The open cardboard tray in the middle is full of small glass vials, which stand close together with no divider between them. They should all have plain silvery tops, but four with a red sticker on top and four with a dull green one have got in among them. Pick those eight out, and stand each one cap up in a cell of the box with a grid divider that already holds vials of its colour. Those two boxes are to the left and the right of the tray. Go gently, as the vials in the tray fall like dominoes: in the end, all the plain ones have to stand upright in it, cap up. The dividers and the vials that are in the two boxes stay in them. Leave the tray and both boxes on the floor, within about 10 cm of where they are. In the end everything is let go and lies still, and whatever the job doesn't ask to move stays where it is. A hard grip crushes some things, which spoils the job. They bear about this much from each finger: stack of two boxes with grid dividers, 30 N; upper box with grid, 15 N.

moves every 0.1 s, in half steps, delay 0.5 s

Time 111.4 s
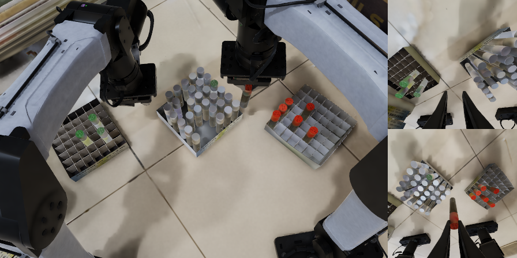C566 R525631324501600503600499492015 L464649332500600506600500503028

R584464489530492500500 L549506523502502502500
R574464490528492500500 L543506522502502502500
R574466490526490499500 L553506525502504502500
R572468491524490499500 L559508526502504502500
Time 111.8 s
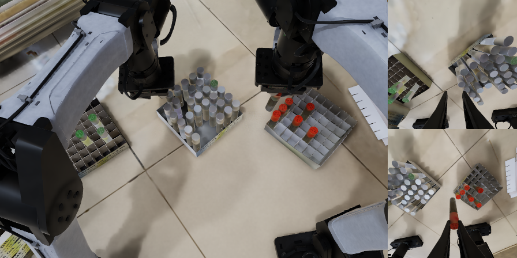C566 R538631321500600507600500491015 L472649336501600508600499501028

R568478491522490499500 L567506529502504500500
R556482491522488499500 L569508529502504500500
R535492497522488499500 L561508526500504502500
R522500503522488499500 L551510523
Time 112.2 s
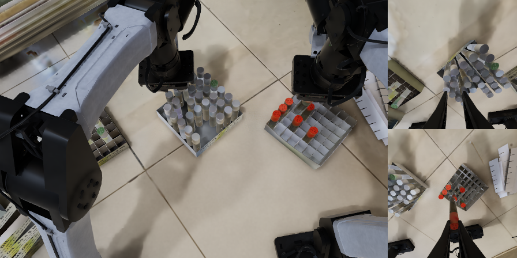C566 R552631318501599512600500491015 L481649339501599510600499498028

R509508507522490499500 L538512515497502504500
R504512513522492499500 L527514510
R502510516524494499500 L516518504495500505500
R501504520524496499500 L508520503495500505500
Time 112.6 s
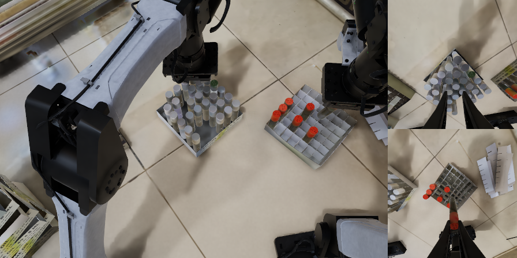C566 R562634315501599513600500490015 L494649345503599513600498494028

R501496522524498499500 L502524500495500505500
R501488522525498497500 L498524500495500505500
R501484520525498497500 L498522502
R502482518522498499500 L500522502
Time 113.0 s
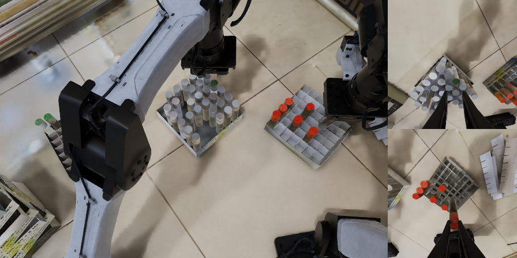C566 R563643313500599511600501494015 L501649348503599513600498492028

R504480519522500499500 L500522502497500504500
R502476518522498499500 L500522502
R502480518522498499500 L500526502
R502484518520498499500 L498526502496500503500
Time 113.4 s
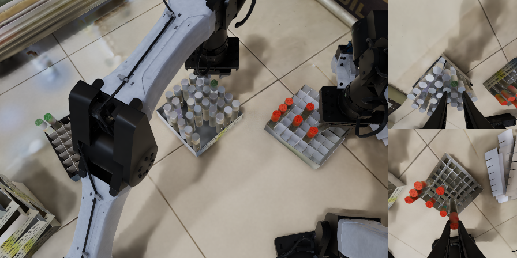C566 R563648314500599512600501494015 L501651348501599511600500492028

R502484518520498499500 L500524502
R501484520518500498500 L500522502
R501482520518500498500 L500518502
R503482521518500498500 L500512502
